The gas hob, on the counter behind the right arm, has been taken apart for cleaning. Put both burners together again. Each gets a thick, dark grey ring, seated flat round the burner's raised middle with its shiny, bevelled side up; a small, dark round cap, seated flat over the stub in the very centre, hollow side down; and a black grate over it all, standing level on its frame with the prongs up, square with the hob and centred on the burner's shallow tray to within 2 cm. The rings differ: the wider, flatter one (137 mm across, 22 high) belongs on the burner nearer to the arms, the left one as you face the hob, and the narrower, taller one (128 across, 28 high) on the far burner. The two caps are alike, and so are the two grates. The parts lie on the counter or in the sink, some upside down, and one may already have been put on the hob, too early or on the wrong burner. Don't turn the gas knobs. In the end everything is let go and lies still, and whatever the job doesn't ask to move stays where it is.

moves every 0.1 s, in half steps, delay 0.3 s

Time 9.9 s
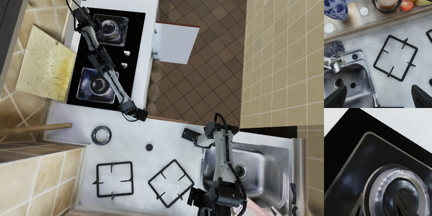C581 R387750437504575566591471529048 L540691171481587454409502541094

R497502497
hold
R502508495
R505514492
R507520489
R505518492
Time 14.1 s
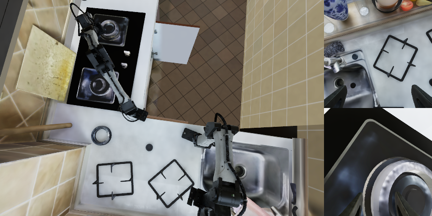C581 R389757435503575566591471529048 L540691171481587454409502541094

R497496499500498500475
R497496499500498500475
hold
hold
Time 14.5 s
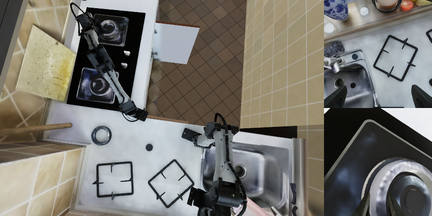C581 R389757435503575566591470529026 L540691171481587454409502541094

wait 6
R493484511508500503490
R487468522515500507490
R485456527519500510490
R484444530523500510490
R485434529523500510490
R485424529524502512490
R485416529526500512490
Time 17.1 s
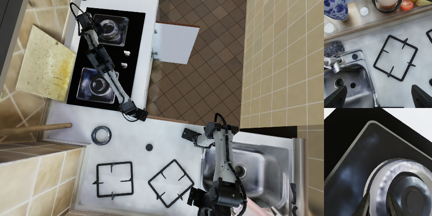C581 R388756434501575566591471531026 L540691171481587454409502541094

R499472513510504503490
R502502506
R504518500
R506518500497504497490
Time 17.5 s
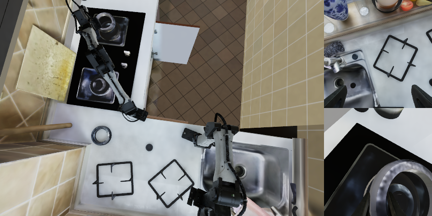C581 R387743437497567574592473528026 L540691171481587454409502541094

R505492485493502494490
R503466469491500493490
R503462441488496490490
R500460416487492488490
R500462397489488487490
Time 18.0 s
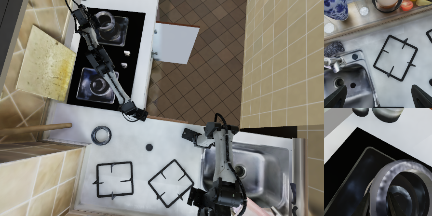C581 R387742437497567574592473528026 L540691171481587454409502541094

R499474389487486488490
R501492390489484487490
R503510396489484487490
R504518398490482491490
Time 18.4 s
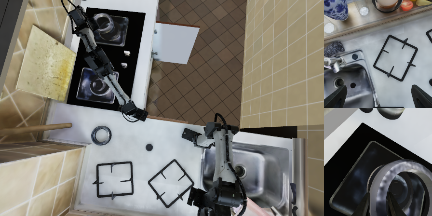C581 R386735428496570571590472533026 L540691171481587454409502541094

R499514402493482494490
R494504406497480499490
R488496406501478502490
R485496405501476504490
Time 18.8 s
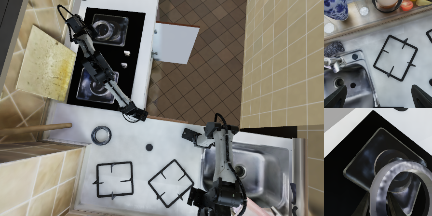C581 R387735412495574567586469541026 L540691171481587454409502541094

R485502405499476503490
R485508405498476501490
R487514404496476501490
R488518402496476500490
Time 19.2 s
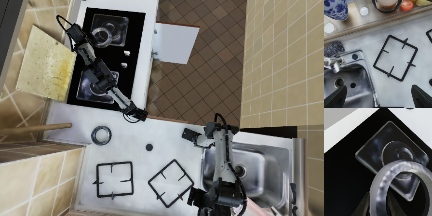C581 R387733397489574567582468548026 L540691171481587454409502541094

R490520401494476500490
R490520401494476500490
R490522401494476500490
R492524400496476500490
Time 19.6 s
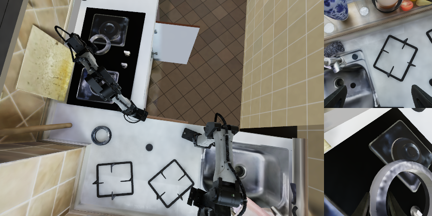C581 R385732383483573566577468556026 L540691171481587454409502541094

R492528400495476498490
R494530400495476498490
R496530401495476498490
R498532400496478500490
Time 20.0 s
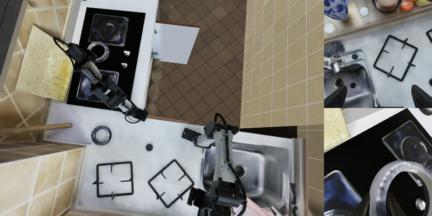C581 R384731368475573564571469563026 L540691171481587454409502541094

R501534401497478499490
R501536401497478499490
R502536405497480497490
R504536409495482498490
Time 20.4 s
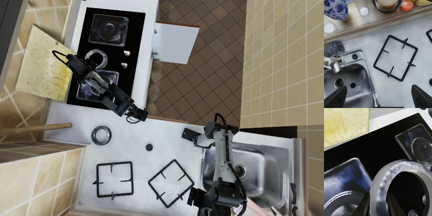C581 R383731353467572561563469571026 L540691171481587454409502541094

R504536411495484498490
R511544410494486496490
R515552411495488491490
R520552439494494489490
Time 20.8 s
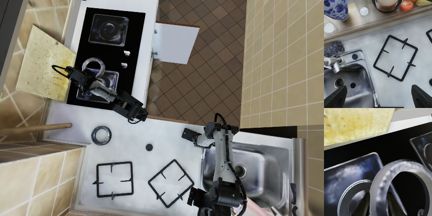C581 R381731338456570557553469579026 L540691171481587454409502541094

R522566457493498488490
R527578469494500485490
R527582469494500485490
R517574477496500491490
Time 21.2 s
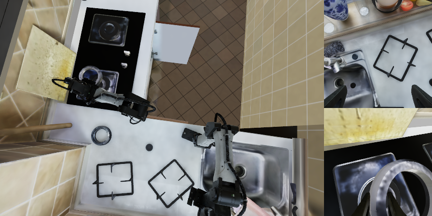C581 R378732324448568551545471584026 L540691171481587454409502541094

R509558490498504494490
R508552499499506496490
R509550501500506496490
R511558500499504492490
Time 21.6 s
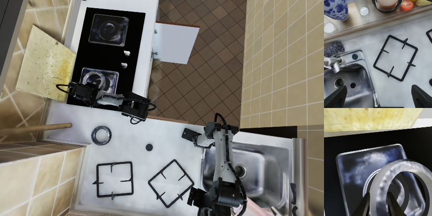C581 R381740320450571549542471586026 L540691171481587454409502541094

R515562499498504490490
R515562499498504488490
R515560499498504488490
R515554499498504488490
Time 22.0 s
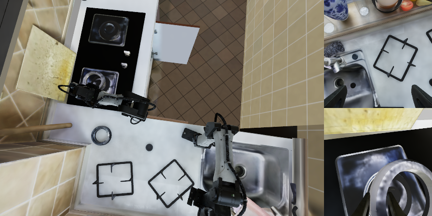C581 R380741320448569550544471585026 L540691171481587454409502541094

R516548498498504488490
R518544497498504488490
R518544497498504488490
R518546497498504488490
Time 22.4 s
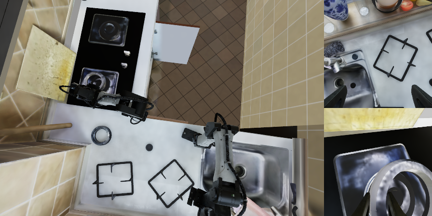C581 R380744320448569550544471585026 L540691171481587454409502541094

R519546495498504488490
R518540495496502489490
R512524498497502493490
R504508500
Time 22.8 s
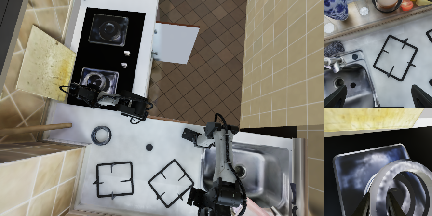C581 R380745321448569550544471585026 L540691171481587454409502541094

hold
hold
hold
R502510499499500496490
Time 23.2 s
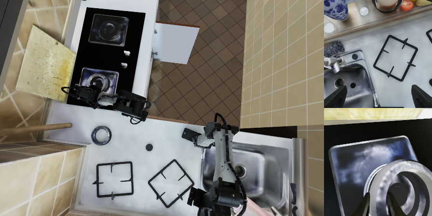C581 R382749320452572550543471585026 L540691171481587454409502541094

R502518499498500494490
R501522497497498493490
R501520497497498493490
R499514498
R499514498
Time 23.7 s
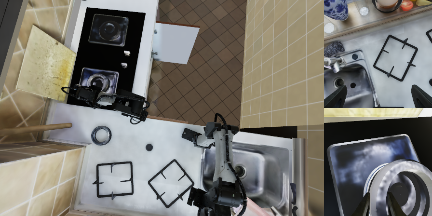C581 R382751320453573549543470585026 L540691171481587454409502541094

R497516499497500497490
R499514498
R501510497
hold
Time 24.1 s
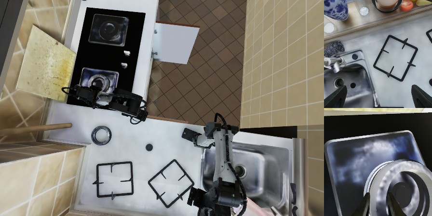C581 R382753320455575549542470585026 L540691171481587454409502541094

hold
hold
hold
hold
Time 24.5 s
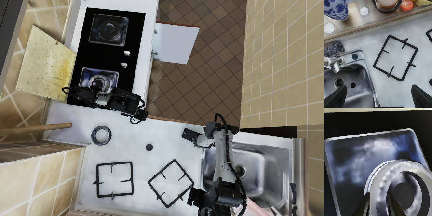C581 R382755320456575549542470585026 L540691171481587454409502541094

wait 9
R501508497499500496490
R502514499
R500518500496502495490
R500522500496502495490
R498522501497502497490
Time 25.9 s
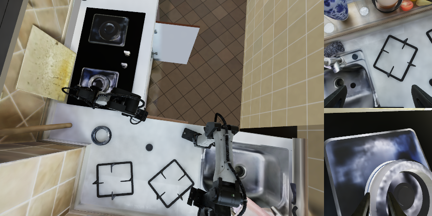C581 R382755320456576548542470586026 L540691171481587454409502541094

R498516501
R498512501
R502510499
R502510499
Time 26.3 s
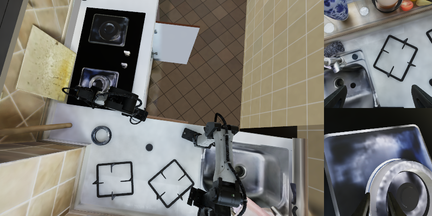C581 R381757320457577548542470586026 L540691171481587454409502541094

R502510499
R502510499
R501510497
R501510497
R501510497
R503510497499500496514
R503510497499500496514
R504510499499500496513
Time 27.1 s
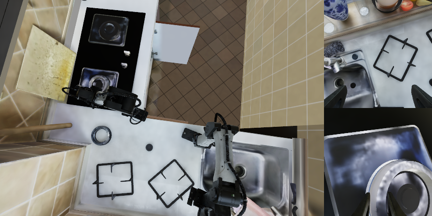C581 R381757320457577548543471585026 L540691171481587454409502541094

R508510499498500494500
R509508496498500494500
R509508495498500494500
R509470496498500494500
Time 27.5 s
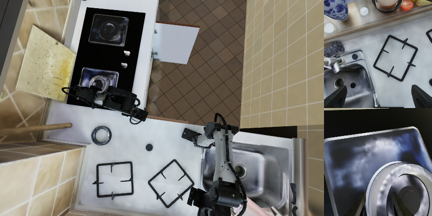C581 R380757320456576548543471585039 L540691171481587454409502541094

R510432498498500494500
R509410479498494494500
R508404460497486499500
R524444433493476492500
R537480417491472486500
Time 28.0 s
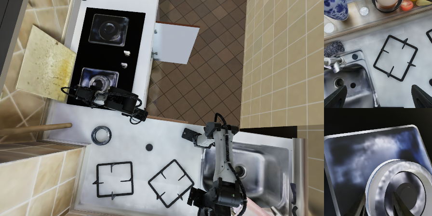C581 R381754320458577548543470585039 L540691171481587454409502541094

R538496409488468485505
R535498405488466490505
R537500405486466492500
R538502404485468493500
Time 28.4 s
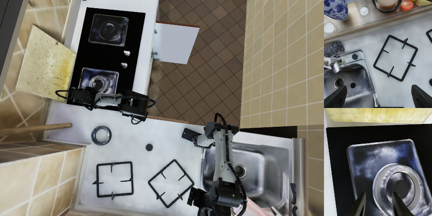C581 R381743312451576543533471590040 L540691171481587454409502541094

R541510405482468492500
R544514406481468490500
R544516408483468489500
R544514408483468489500
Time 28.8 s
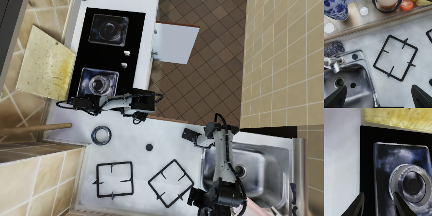C581 R382740299445576533518473594043 L540691171481587454409502541094

R545516410483470489505
R546516412483470489505
R546516412484470491500
R545516415486470490500
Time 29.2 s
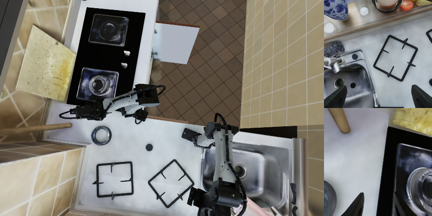C581 R385739282440578516498478598045 L540691171481587454409502541094

R545516416486472490500
R544516419486472490500
R542518420488472490500
R540518420488472490500
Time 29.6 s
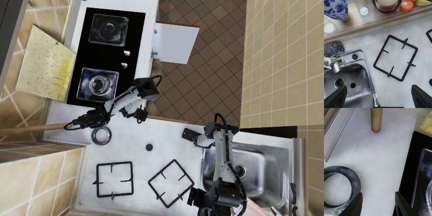C581 R389739267439579500479484596048 L540691171481587454409502541094

R537516417486472492500
R534510414483472496500
R530508409481470496500
R527506408482470498500
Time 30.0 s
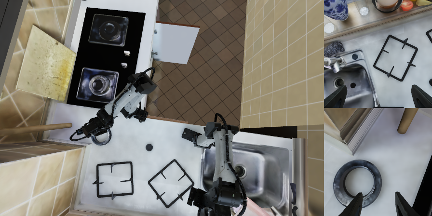C581 R394740256441580489465487593048 L540691171481587454409502541094

R520504435484478498500
R518510442484480498500
R518516446484482498500
R522524445487480499500
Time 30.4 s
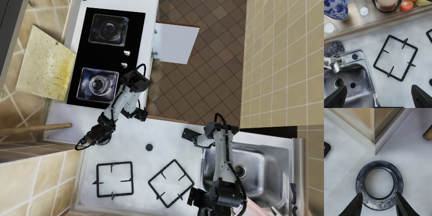C581 R398742241445580475449491585048 L540691171481587454409502541094

R518518457489484498500
R510516470489490498500
R506518481490494497500
R509524484492494497500
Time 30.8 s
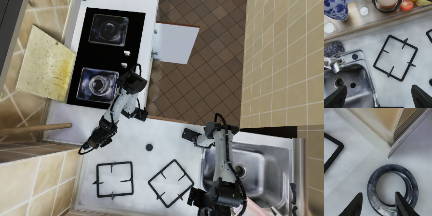C581 R400745235448579469442494581048 L540691171481587454409502541094

R510524488494494496500
R508520486493494498500
R508518486493494498500
R510518486493494498500
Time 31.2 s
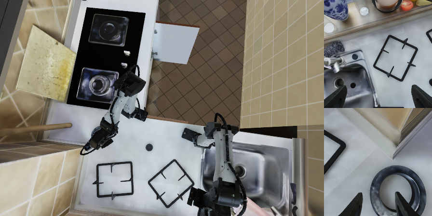C581 R401748233448579467441495581048 L540691171481587454409502541094

R510516488493494498500
R510510488493494498500
R508506488495496498500
R508502488495496498500
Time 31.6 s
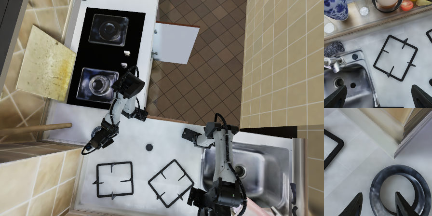C581 R401751233448578466441495581048 L540691171481587454409502541094

R509502490494496496500
R507500491494496496500
R509502490494496496500
R508502493495496498500
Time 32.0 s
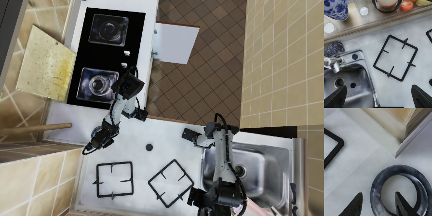C581 R401752232448578466441495580048 L540691171481587454409502541094

R507502495
R506502498
R503498497
R501496497
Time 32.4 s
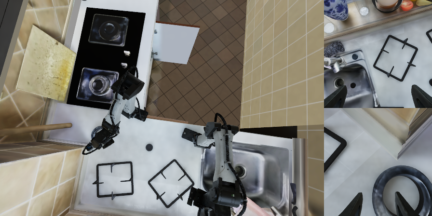C581 R401752232449578464440497580048 L540691171481587454409502541094

hold
hold
hold
R498512501
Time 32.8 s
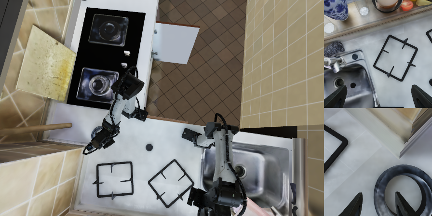C581 R402753231450578463439498579048 L540691171481587454409502541094

R498526501
R498526501
R497528499
R495524498
R495526498
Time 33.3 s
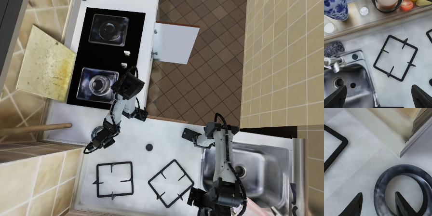C581 R402754232449577462439498579048 L540691171481587454409502541094

R497522499
R496518500
R496518500
R497522499
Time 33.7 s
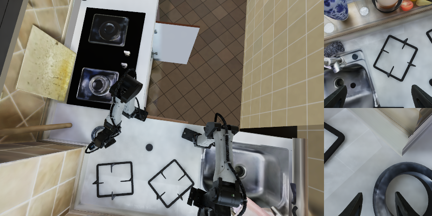C581 R402758232449578462439498579048 L540691171481587454409502541094

R498526501
R498520501
R496512501
R496506500
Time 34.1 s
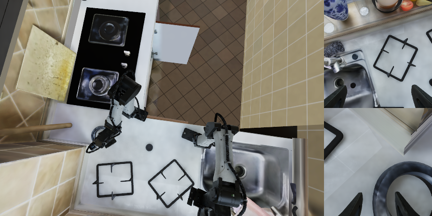C581 R402760231449577462439499579048 L540691171481587454409502541094

R498506501
R499508503
R499510503
R499508503
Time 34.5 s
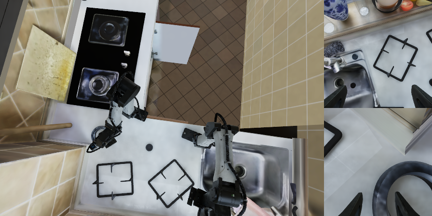C581 R402761231449577461439499579048 L540691171481587454409502541094

R499504503
hold
hold
hold
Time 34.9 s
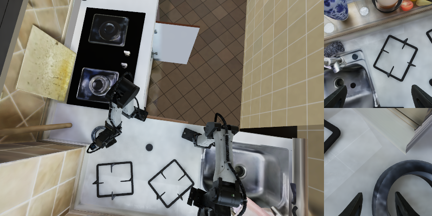C581 R402762231449578462439498579048 L540691171481587454409502541094

R500500500502500499460
R500500500500500500460
R500500500502500499472
R500500500502500499477
R500500500502500499477
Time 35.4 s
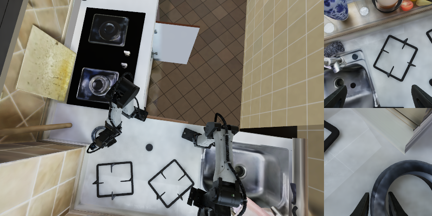C581 R402762231449577463439498579027 L540691171481587454409502541094

R500500500502500499477
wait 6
R500482500
R500462500
R501442502
R497424499
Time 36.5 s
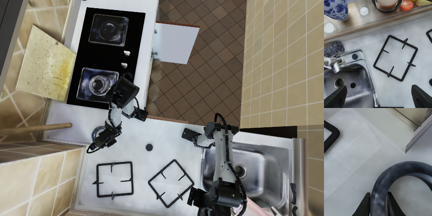C581 R402762231449578463439498579025 L540691171481587454409502541094

R488428492493502509490
R479440484490502512490
R479456484490504512490
R479462484490504512490
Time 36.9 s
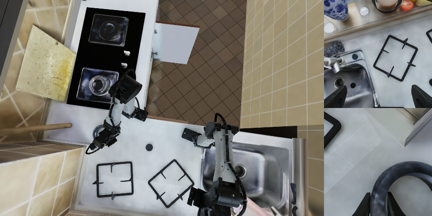C581 R404759233454582466438498578025 L540691171481587454409502541094

R476458481486504514490
R473454478485504516490
R474456478485502516490
R477462479488502513490
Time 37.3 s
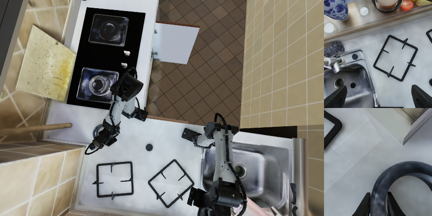C581 R405758234456584468438497578025 L540691171481587454409502541094

R480474486492502512490
R484484491495504508490
R490490495497502508490
R493494498
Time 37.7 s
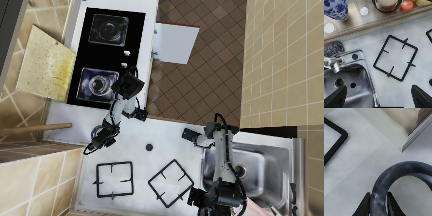C581 R404754232453581464438499578025 L540691171481587454409502541094

R494496500
hold
hold
R503504501
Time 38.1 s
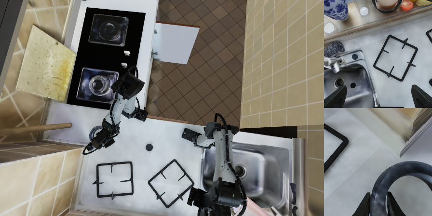C581 R402753231450579463439499579025 L540691171481587454409502541094

R503504501
R497482520501504497490 L480516514502508499500
R492458540502508495490 L460532530502516499500
R495462538502506495490 L466528528502514499500
R498472552505506490490 L463526533498516501494
